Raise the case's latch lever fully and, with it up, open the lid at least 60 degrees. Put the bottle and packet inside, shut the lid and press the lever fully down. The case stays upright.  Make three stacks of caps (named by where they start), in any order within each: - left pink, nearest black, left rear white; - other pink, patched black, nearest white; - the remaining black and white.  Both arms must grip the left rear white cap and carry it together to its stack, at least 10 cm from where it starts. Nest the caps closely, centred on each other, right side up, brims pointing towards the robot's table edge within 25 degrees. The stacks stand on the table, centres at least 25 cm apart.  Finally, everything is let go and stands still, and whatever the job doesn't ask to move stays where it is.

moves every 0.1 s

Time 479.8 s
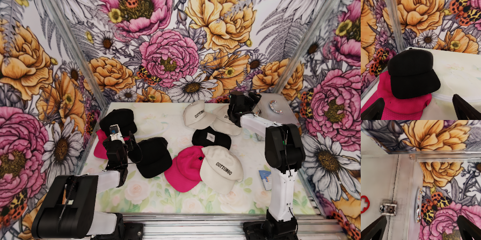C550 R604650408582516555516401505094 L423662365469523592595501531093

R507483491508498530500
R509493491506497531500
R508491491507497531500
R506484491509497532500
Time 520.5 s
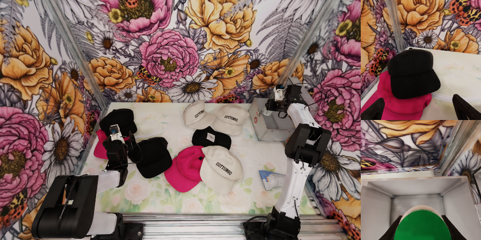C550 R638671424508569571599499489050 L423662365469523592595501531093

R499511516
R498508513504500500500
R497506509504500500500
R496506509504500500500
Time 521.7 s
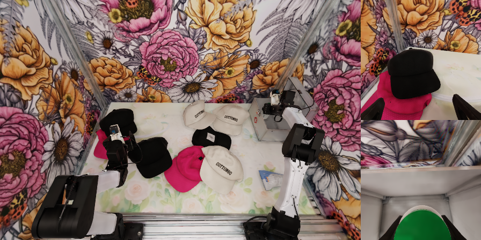C550 R638681426508570571599499489050 L423662365469523592595501531093

R497502507503500500500
R497501507503499500500
R497501506503499500500
R496501506503499501500
R496501506
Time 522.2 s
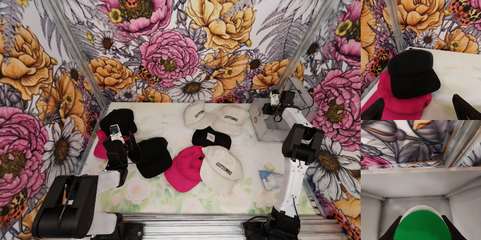C550 R639681427509569572599499489050 L423662365469523592595501531093

R496501505
R496501504
R496501502
R497501501
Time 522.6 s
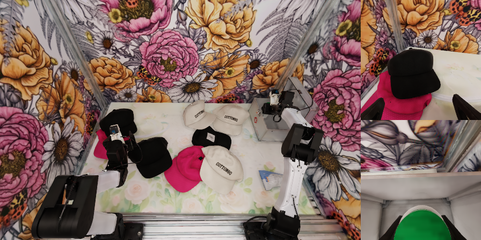C550 R638681428508567573599499489050 L423662365469523592595501531093

R498501500
hold
hold
hold
hold
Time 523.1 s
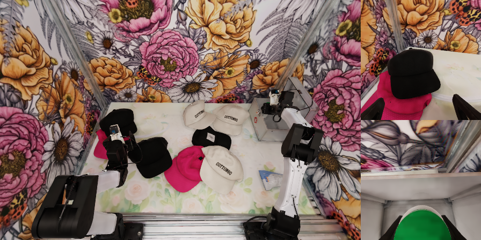C550 R638681428507567574599500490050 L423662365469523592595501531093

R500500499500501500521
R500501498500501500521
R500500497499500500513
R500496497
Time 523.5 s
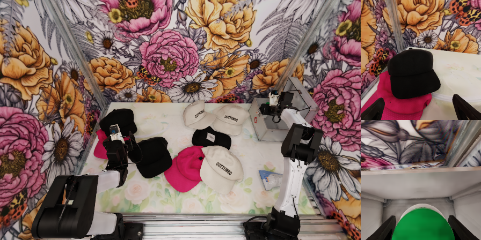C550 R637683428507568573599501490070 L423662365469523592595501531093

R499484490
R498474481
R497462474
R499441474504500497500
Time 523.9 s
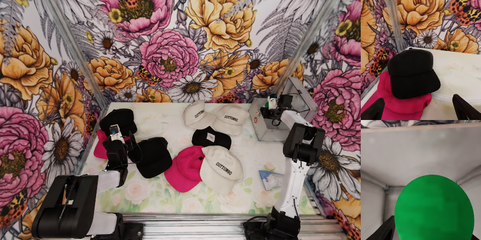C550 R635685422506572569599502490070 L423662365469523592595501531093

R500428472506500497500
R499430467506500497500
R497435457504500497500
R496441448503500498500
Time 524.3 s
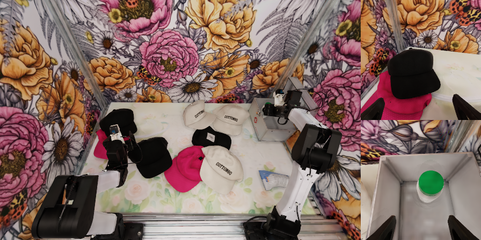C550 R632668411506569572599502490070 L423662365469523592595501531093

R496441444502502498500
R497439443501503499500
R498439444499509501500
R497444444496515504500
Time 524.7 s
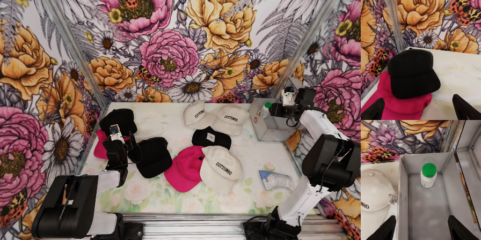C550 R629650396508568573599503487070 L423662365469523592595501531093

R498452446493521507500
R498460447491525509500
R499464449489527509500
R497460451490527509500
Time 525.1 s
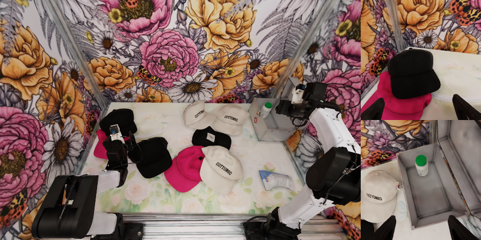C550 R628639384516574566594510466070 L423662365469523592595501531093

R496456450491527509500
R497455447491528509500
R496461444490528509500
R496467442490528509500
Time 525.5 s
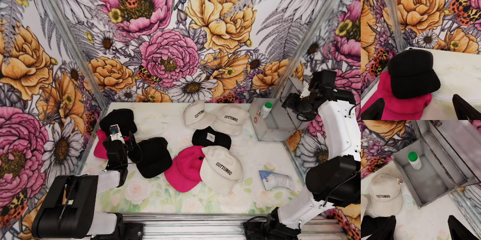C550 R626627374522579556582516445070 L423662365469523592595501531093

R495478441489528509500
R495484440489528508500
R495492441489528508500
R495497441490528507500
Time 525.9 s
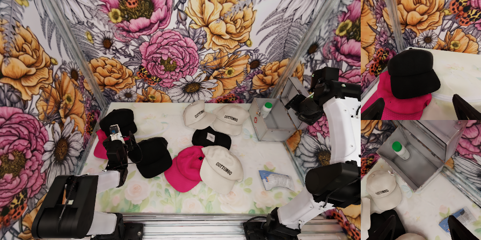C550 R623626362525587542564518425070 L423662365469523592595501531093

R496506443491528507500
R496515444491527506500
R498514455492521504500
R499517462494519503500
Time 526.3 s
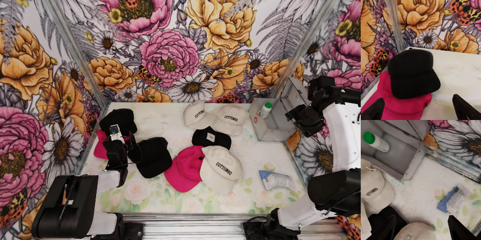C550 R621632350525593529544516411070 L423662365469523592595501531093

R499521465495518502500
R499525463495518502500
R500524466496518502500
R501524469497518501500
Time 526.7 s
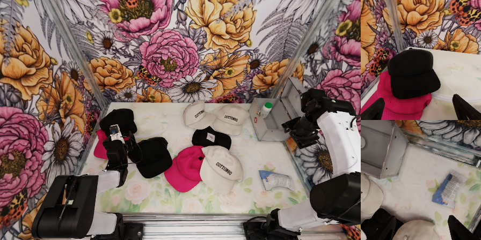C550 R619642342522596519530512405070 L423662365469523592595501531093

R501524470497518501500
R501526469497518501500
R502526469497519501500
R501526469497518502500
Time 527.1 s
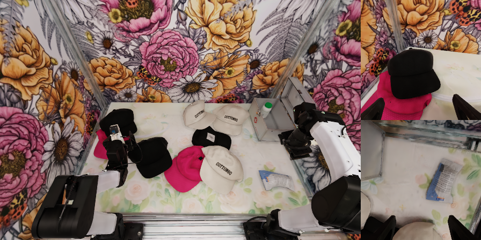C550 R617655333520598509512507401070 L423662365469523592595501531093

R501526470497518502500
R502524471498518502500
R502521473498516502500
R502516477498514502500
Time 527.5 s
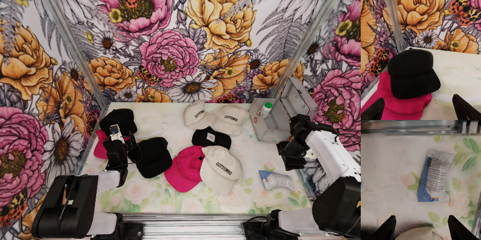C550 R616666326516599502497503400070 L423662365469523592595501531093

R502511480498512501500
R502508482498510501500
R502506483498508500500
R502504483498507500500
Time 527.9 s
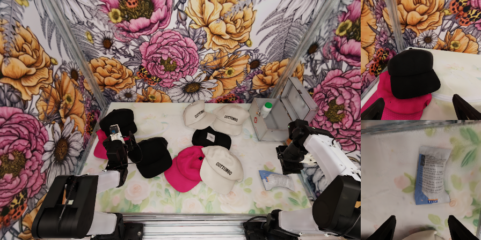C550 R615671324514599501489502401070 L423662365469523592595501531093

R502502483498506500500
R502501483498505500500
R502501483498505500500
R502502483497505500500
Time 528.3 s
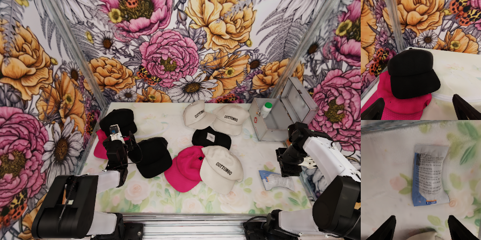C550 R615673322512599500485502401070 L423662365469523592595501531093

R502500485497504499500
R503497486497503499500
R503496487498502499500
R503495487497502499500
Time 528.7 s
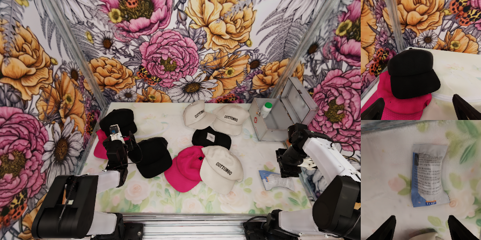C550 R615674322512599500483502401070 L423662365469523592595501531093

R503495487497502498500
R503495487497502498500
R502495487497501498500
R502497489497501498500
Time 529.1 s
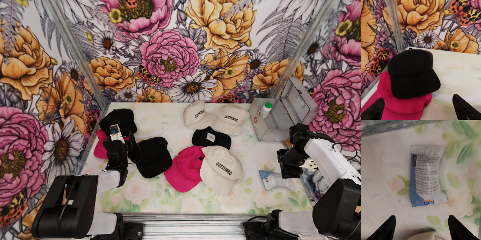C550 R615673320512599500482502402070 L423662365469523592595501531093

R502499492497500499500
R502500495
R501501498
hold
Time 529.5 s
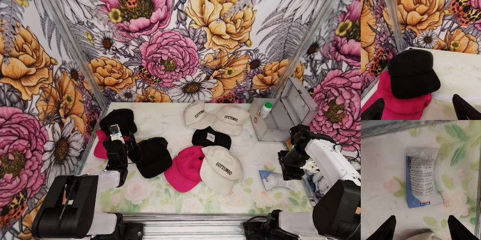C550 R616673318513599498481500402070 L423662365469523592595501531093

hold
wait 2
R504510502500498500510
R508520502500497500510
R511531502500497500506
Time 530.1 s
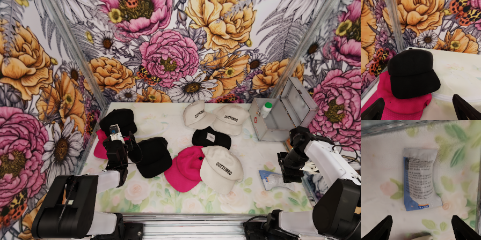C550 R617676317513599496482499402079 L423662365469523592595501531093

R512536505501496500500
R511537508502497499500
R510532511503497499500
R509527512504498499500
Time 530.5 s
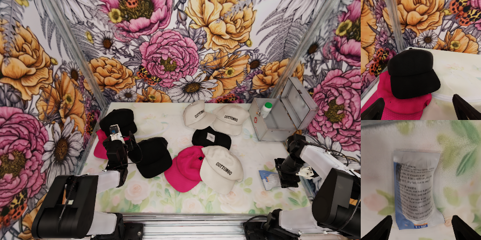C550 R618686316512599494483496401080 L423662365469523592595501531093

R508520511504498499500
R507517509504499499500
R506515508503499499500
R505514507
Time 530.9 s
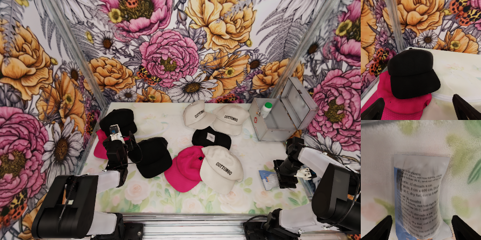C550 R620692317513599496484499401080 L423662365469523592595501531093

R504512506
R504510505
R503511504
R503512503
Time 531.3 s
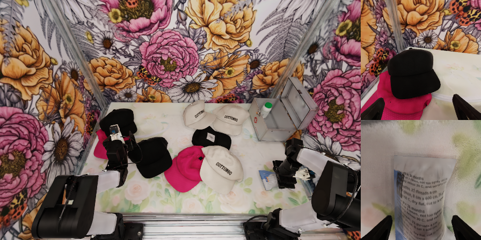C550 R620695318513599497484499401080 L423662365469523592595501531093

R503512503
R503509503
R503505504
R502504503
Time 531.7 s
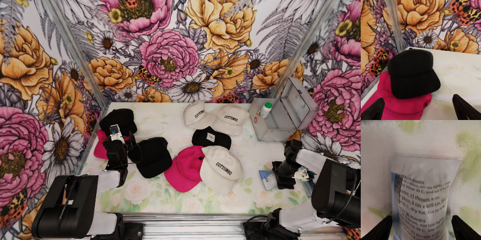C550 R621697318513599498484500401080 L423662365469523592595501531093

R502503503
R502503502
R502503502
R501503502
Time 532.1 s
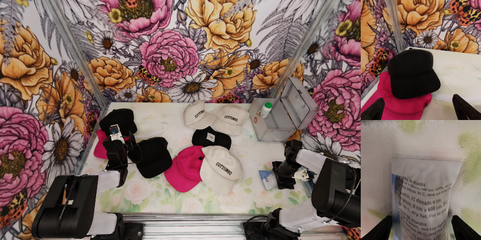C550 R621697318513599498484500401080 L423662365469523592595501531093

R500501502
hold
hold
hold
R500500501500500500495
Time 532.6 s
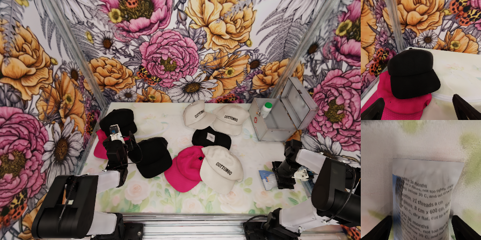C550 R621698318513599498484500401079 L423662365469523592595501531093

R500500501500500500495
R500500501500500500494
R500499501501500500494
R500499501501500500494
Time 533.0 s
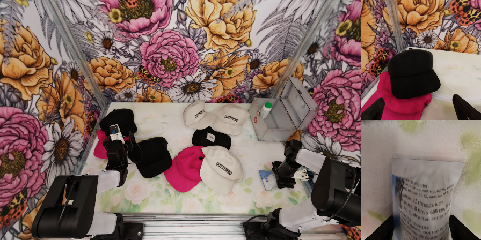C550 R621698318513599498484500401071 L423662365469523592595501531093

R500499501501500500494
R500499500500500500494
R500499500500500500494
R500499500500500500494
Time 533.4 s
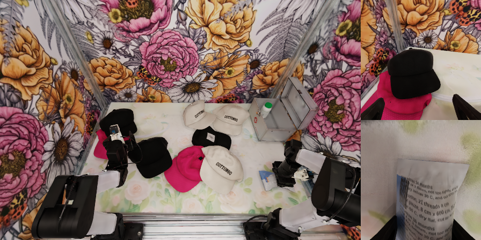C550 R621698318514599498484500401064 L423662365469523592595501531093

R499499500500500500494
R499499500500500500494
R500499500500500500495
R500499500500500500495
R500499500500500500507
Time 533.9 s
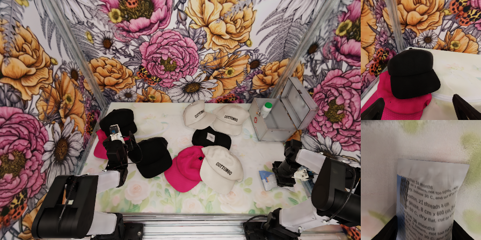C550 R621698318513599498484500401062 L423662365469523592595501531093

hold
hold
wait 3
R500485502501498500500
R500471502501497500500
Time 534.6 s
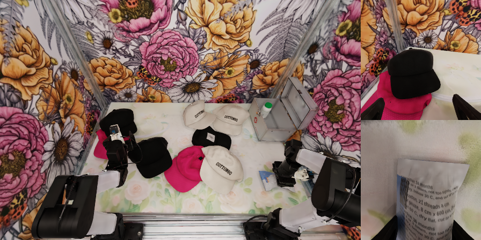C550 R621696318513599497485499401062 L423662365469523592595501531093

R502458508502490498500
R502454511502483497500
R501456511501477497500
R501459509500474497500
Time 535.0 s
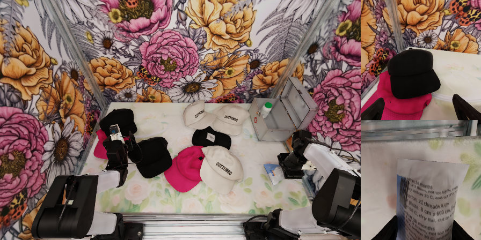C550 R623681323517598505499505400062 L423662365469523592595501531093

R501461514500472496500
R501463518500471496500
R502468525501471495500
R502473529501470495500
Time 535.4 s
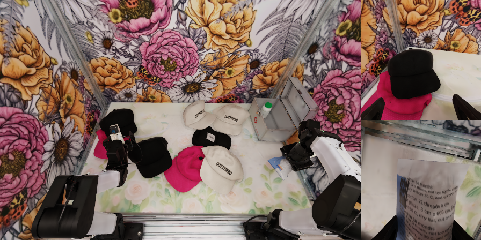C550 R625670328519598511522506403062 L423662365469523592595501531093

R503479535501470496500
R504484539501470496500
R504486542501470496500
R503485543502470496500
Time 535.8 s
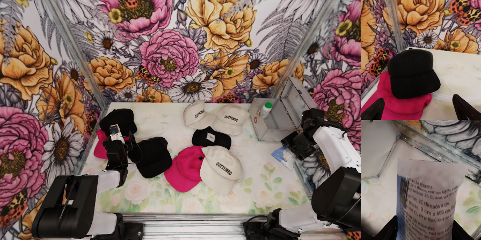C550 R627662341520596519550506414062 L423662365469523592595501531093

R503484545503470496500
R503484545504470496500
R503487546504470496500
R502489546505470495500
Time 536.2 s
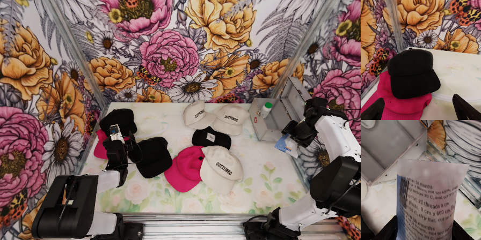C550 R630656353519594527572506431062 L423662365469523592595501531093

R501493547506470495500
R501495547507470494500
R501497551510471494500
R501497553512471493500
